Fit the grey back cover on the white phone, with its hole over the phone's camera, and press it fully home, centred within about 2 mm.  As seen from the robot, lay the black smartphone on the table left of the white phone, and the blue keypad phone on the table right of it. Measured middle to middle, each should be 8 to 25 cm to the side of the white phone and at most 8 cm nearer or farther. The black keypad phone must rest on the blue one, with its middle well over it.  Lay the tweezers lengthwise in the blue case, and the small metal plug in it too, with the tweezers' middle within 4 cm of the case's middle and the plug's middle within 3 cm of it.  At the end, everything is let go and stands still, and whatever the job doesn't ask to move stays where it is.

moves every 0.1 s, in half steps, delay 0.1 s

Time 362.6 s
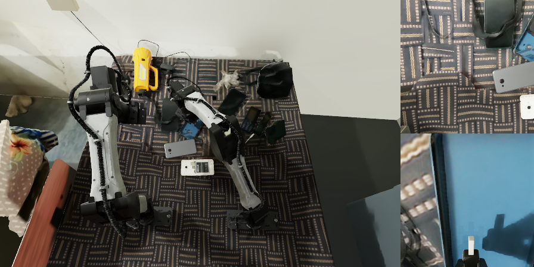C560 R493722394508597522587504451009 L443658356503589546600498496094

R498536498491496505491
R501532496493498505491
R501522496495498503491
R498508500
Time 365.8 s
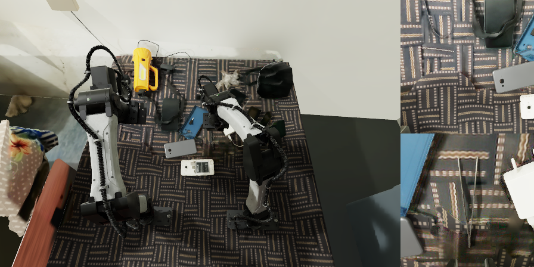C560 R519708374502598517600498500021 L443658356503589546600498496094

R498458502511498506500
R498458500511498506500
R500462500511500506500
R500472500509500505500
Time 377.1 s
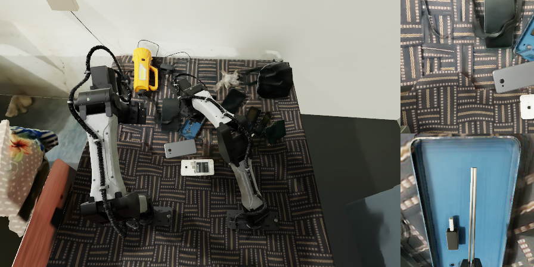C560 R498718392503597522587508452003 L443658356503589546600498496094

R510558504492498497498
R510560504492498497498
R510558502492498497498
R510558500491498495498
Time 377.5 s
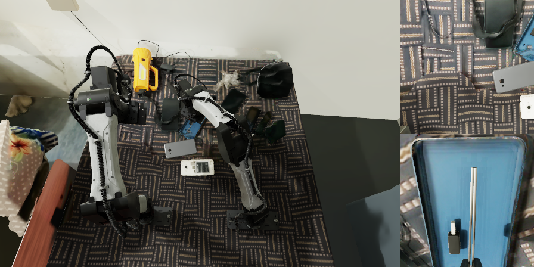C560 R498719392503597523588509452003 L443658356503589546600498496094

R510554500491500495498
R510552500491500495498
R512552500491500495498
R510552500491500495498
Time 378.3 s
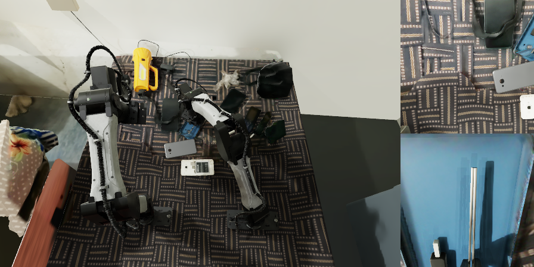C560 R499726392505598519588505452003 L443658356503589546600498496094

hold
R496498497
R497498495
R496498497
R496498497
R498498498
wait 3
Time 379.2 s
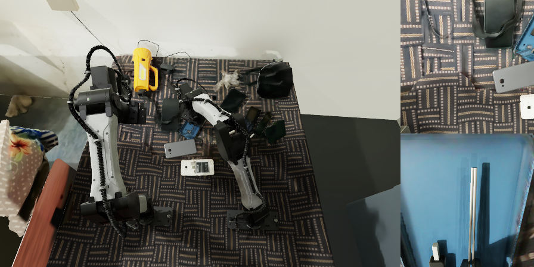C560 R499726392505598519588505452003 L443658356503589546600498496094

R500498498500500500519
R500498500500500500519
R500498500500500500514
hold
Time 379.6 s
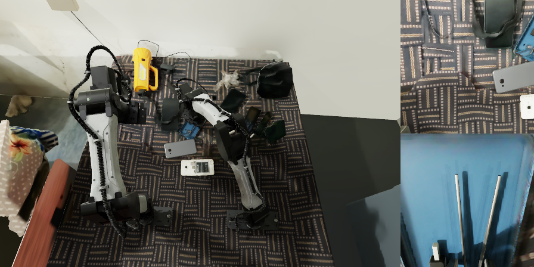C560 R499726392505598519588505452020 L443658356503589546600498496094

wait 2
R498482498
R497468495
R498440490
R497410483502498500500
R490390476502482500500
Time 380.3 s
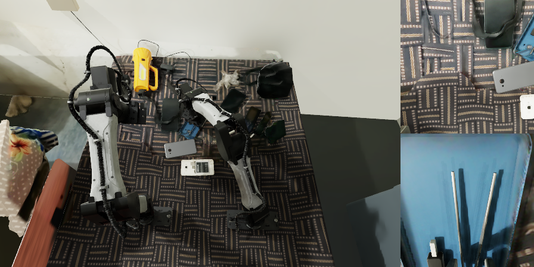C560 R499725392505598518588504452021 L443658356503589546600498496094

R483378465502468500500
R478394458502448502500
R477418456500434502500
R478444458498426500500
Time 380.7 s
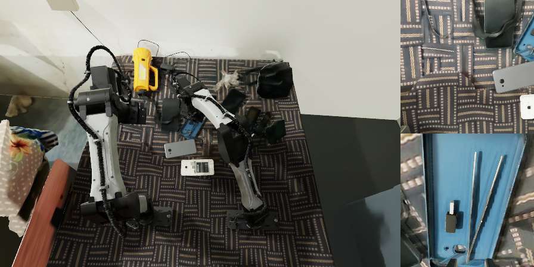C560 R497713389502598519594505466021 L443658356503589546600498496094

R479466454497420495500
R479478452495418495500
R477474454497416495500
R474466458498416498500
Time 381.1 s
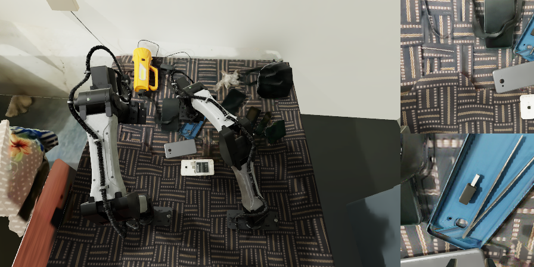C560 R494711383496599516600503507021 L443658356503589546600498496094

R474462458500416500500
R475462456500416500500
R477464452500416498500
R477466452500418498500
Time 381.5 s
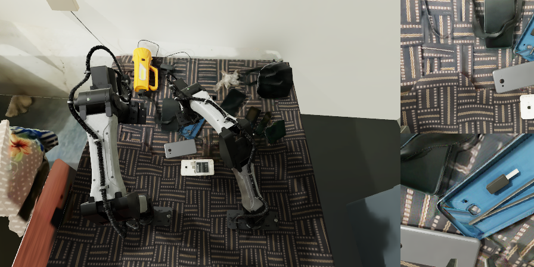C560 R490709379492599513589501545021 L443658356503589546600498496094

R477468452498416498500
R479468452498416498500
R479466452500416498500
R477462456502416500500
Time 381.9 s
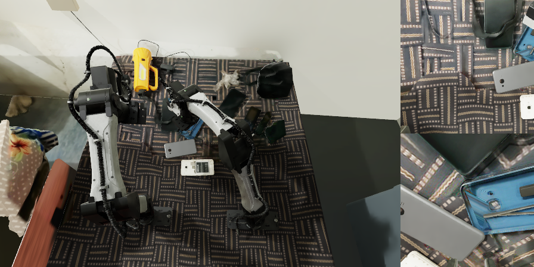C560 R487709374491599508565500576021 L443658356503589546600498496094

R475460456502418502500
R474458458502418502500
R474456458504418503500
R474454461503418505500
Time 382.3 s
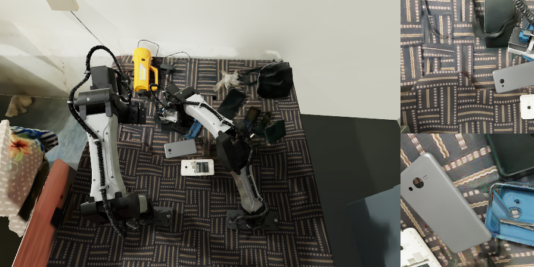C560 R484709369491600503531500595021 L443658356503589546600498496094

R474456461503420505500
R475456466503428505500
R479462466503436505500
R484466471501450504500
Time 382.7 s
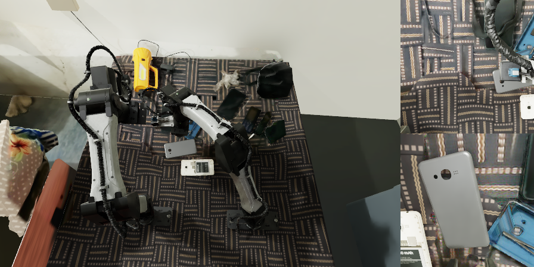C560 R481706365490600501496499600021 L443658356503589546600498496094

R488468474499460504500
R491468480499474504500
R490470484499484504500
R492474485499492504500
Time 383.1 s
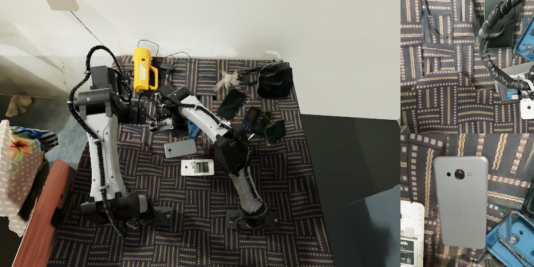C560 R480705364490600500481498598021 L443658356503589546600498496094

R492476485499494504500
R492478487499496504500
R494478487497496504500
R494478489
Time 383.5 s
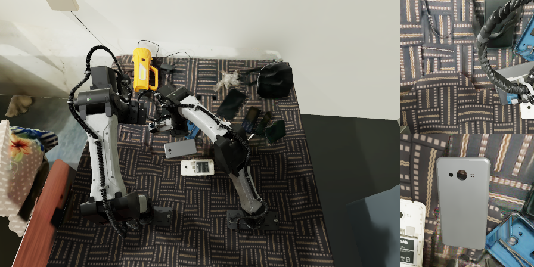C560 R480705363491600500480498598021 L443658356503589546600498496094

R497480491
R499488494
R501492496
R500492498
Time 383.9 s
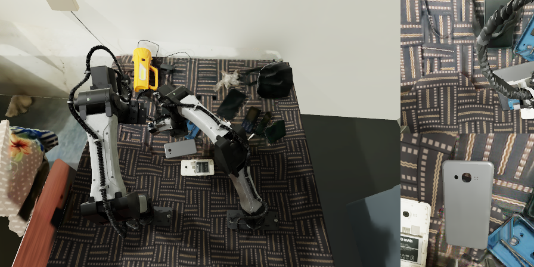C560 R480703362490599498479500598021 L443658356503589546600498496094

R500492502
R498494502
R498494502
hold
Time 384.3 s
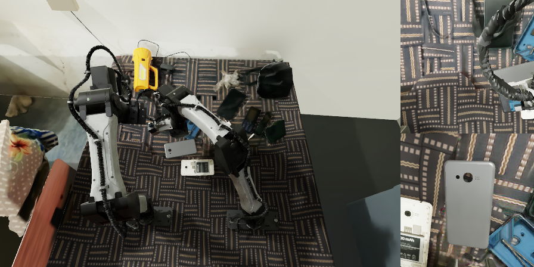C560 R480703362489599498479499598021 L443658356503589546600498496094

hold
hold
hold
hold
R498518500506502499540
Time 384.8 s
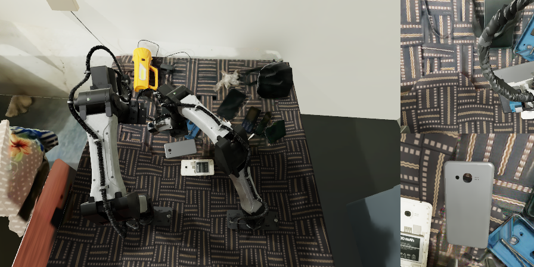C560 R479702362489599499479499598021 L443658356503589546600498496094

R496534497509502497540
R493564495515504492540
R488588500522506487522
R491586509522508487513
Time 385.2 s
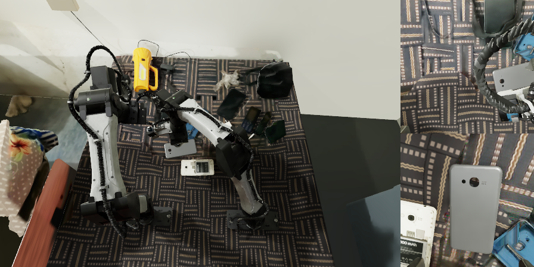C560 R478708358491600501477497597081 L443658356503589546600498496094

R491584519524510490500
R493576529525512494500
R497576530523512494500
R496564526521510493500
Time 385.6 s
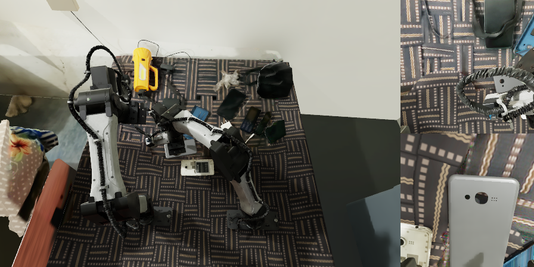C560 R477718357495600507477492597082 L443658356503589546600498496094

R498558524517508495500
R501558522513508494500
R507560521509508493500
R509560518505506493500
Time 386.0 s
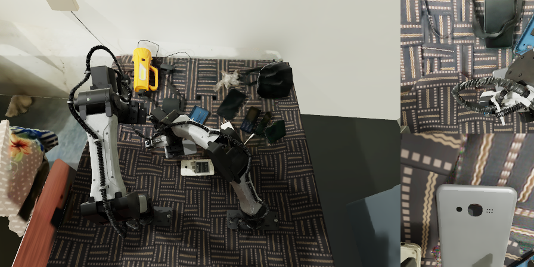C560 R475721358494599513478486597082 L443658356503589546600498496094

R512560514504506490500
R516564513502506490500
R517570511502506488500
R519576511500506488500
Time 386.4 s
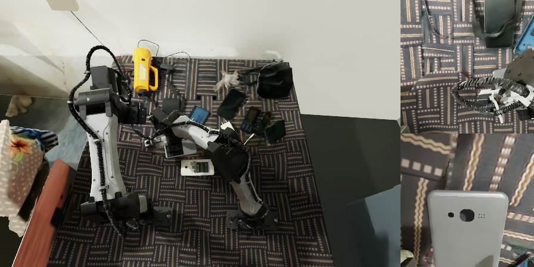C560 R474722359492599514479484596082 L443658356503589546600498496094

R519576511500506488500
R519572509500506488500
R521566507500506488500
R521562507500506488500
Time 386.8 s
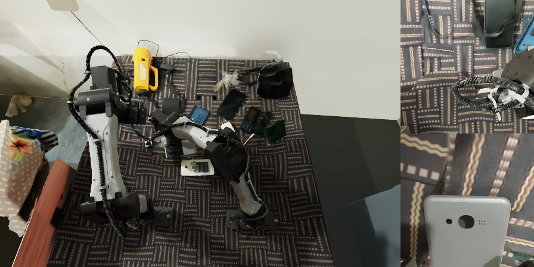C560 R474724360492599515479484596082 L443658356503589546600498496094

R521560507500506488500
R523558508498506488500
R523558508498506486500
R519552505498506488500
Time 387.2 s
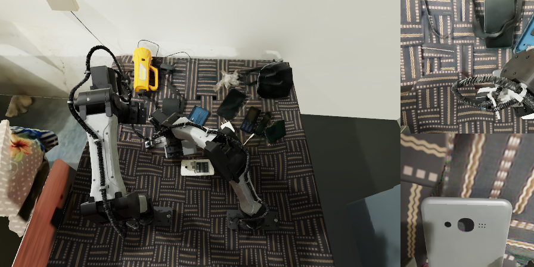C560 R474726360493599514479484596082 L443658356503589546600498496094

R514532504499504492500
R507510505
R501496506
R499496504
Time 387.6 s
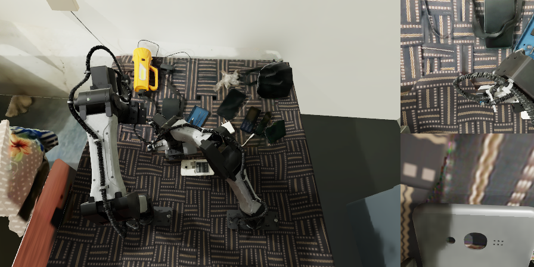C560 R476732360498599514479486597082 L443658356503589546600498496094

R502496502
R500496500
R500496500
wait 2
R498496500
R498496500
R498496502
R498496502502500502484
R498496502502500502484
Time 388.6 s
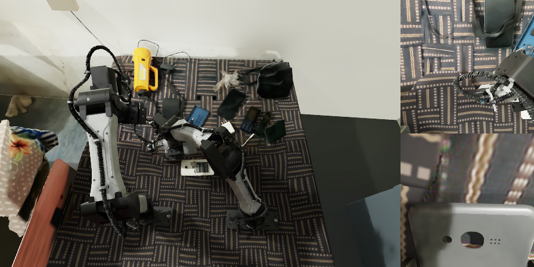C560 R476732360498599514480486597076 L443658356503589546600498496094

R498496502502500502491
R500496500500500500492
R500496500500500500492
R500496500500500500492
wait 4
R498496502
R498496502
R498496502
R498496502
R498496502
R498496502
R498496502
hold
hold
R498484500
R499472496
R502448490
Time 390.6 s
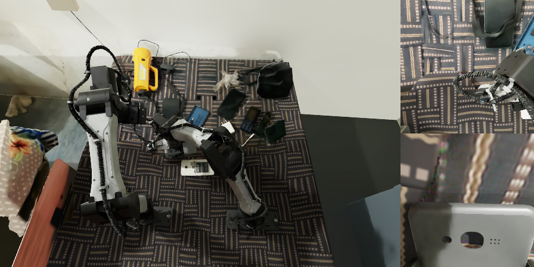C560 R475731361497599515480485597075 L443658356503589546600498496094

R507430483
R526412462496504497490
R545404442491510495490
R570418416483516491490
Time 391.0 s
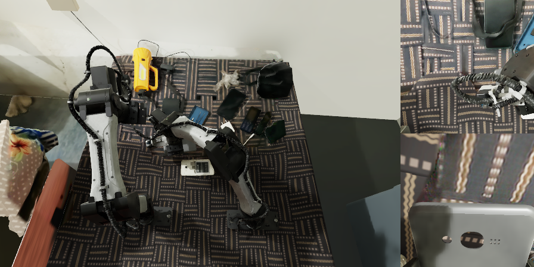C560 R477719359496599516483483597075 L443658356503589546600498496094

R587438394476520486490
R592464389472520484490
R588480390470520483490
R567492405472516486490
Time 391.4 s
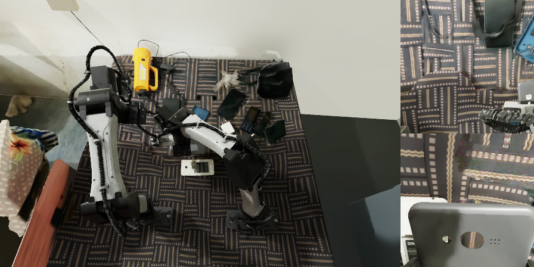C560 R488708349500599512493488599075 L443658356503589546600498496094

R555496418476512488490
R536504437479506491490
R526508449483502491490
R516512460485500494490
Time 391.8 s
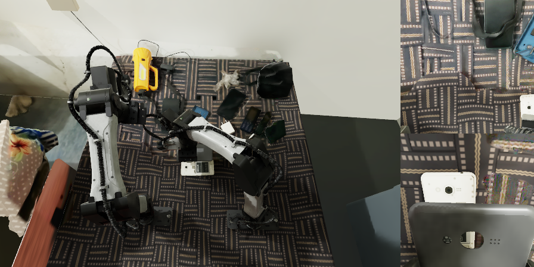C560 R493706344503600507498493600075 L443658356503589546600498496094

R514512464487498494490
R514512464487498494490
R514512464487498494490
R513510470488498496490
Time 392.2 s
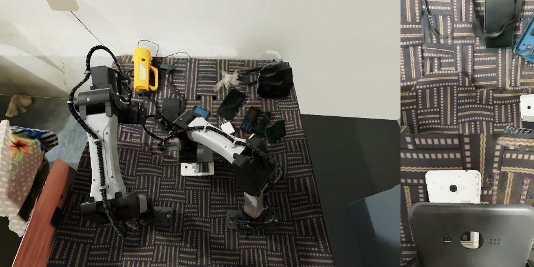C560 R494707341504600504498496600075 L443658356503589546600498496094

R507504481492498497490
R503500492
hold
hold
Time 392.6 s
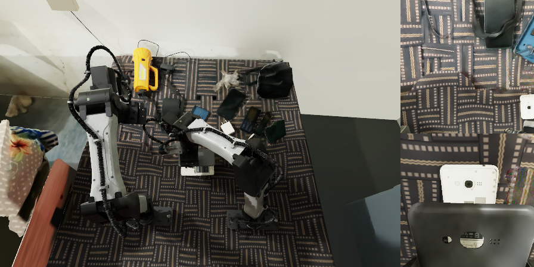C560 R495707339506600500498500600075 L443658356503589546600498496094

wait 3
R500510502
R500522502
R502546502500500502490
R501566504
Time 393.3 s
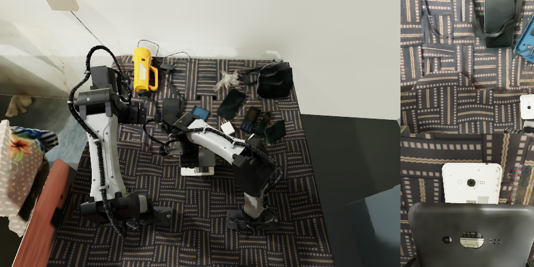C560 R496710338507600499498501600075 L443658356503589546600498496094

R496578510503500507490
R489580517505500509490
R484568522506500511490
R482560522507500509490
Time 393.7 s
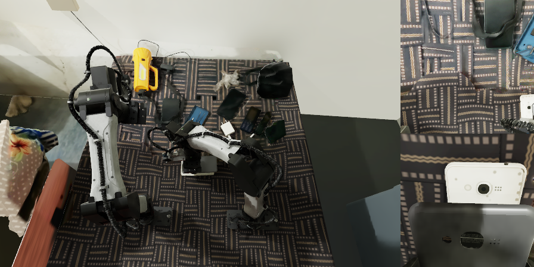C560 R498719336507600498498502600075 L443658356503589546600498496094

R484546522505500507490
R489536519
R492530515
R496530512
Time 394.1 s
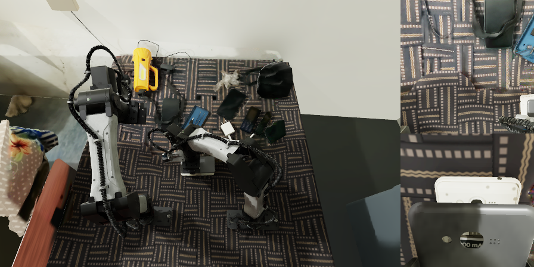C560 R496722337504600501498499600075 L443658356503589546600498496094

R498530510
R499530508
R501524506
R501514506
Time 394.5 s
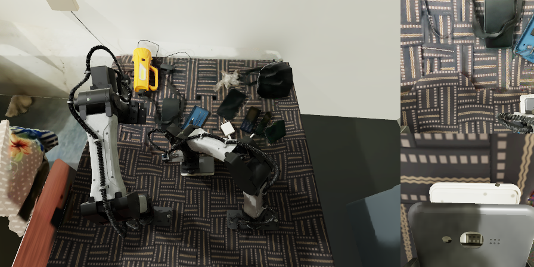C560 R496725338505600500498500600075 L443658356503589546600498496094

R499504506
hold
hold
hold
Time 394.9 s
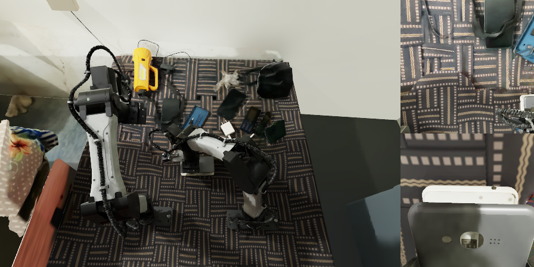C560 R496725339504600500498500600075 L443658356503589546600498496094

hold
R501510496
R503518496
R503518496
R500518498
R498516500500500500490
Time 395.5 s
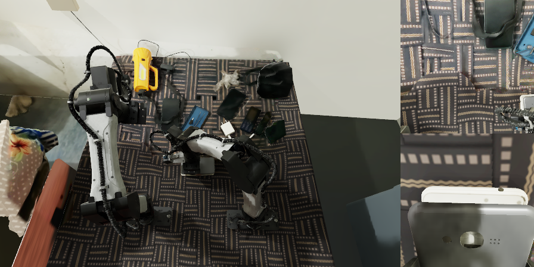C560 R496728338505600500498500600075 L443658356503589546600498496094

R498512500
R498514500
R498514500
R498516500
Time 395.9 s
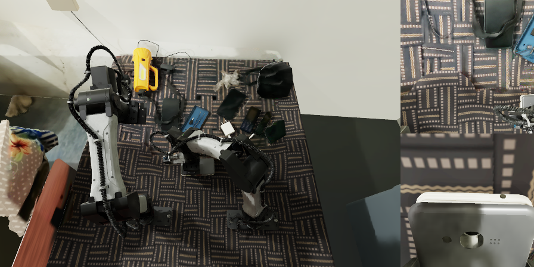C560 R496730338505600500498501600075 L443658356503589546600498496094

R498518500
R500512498
R500508498
R500506498
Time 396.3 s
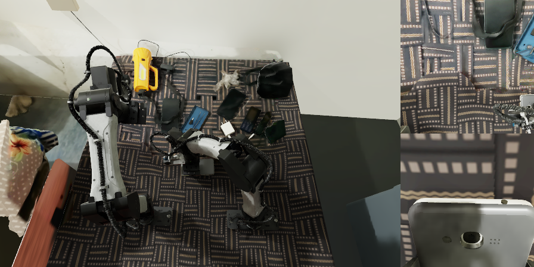C560 R496731338504600500498500600075 L443658356503589546600498496094

R500506500
R500506500
R500506498
R500506498
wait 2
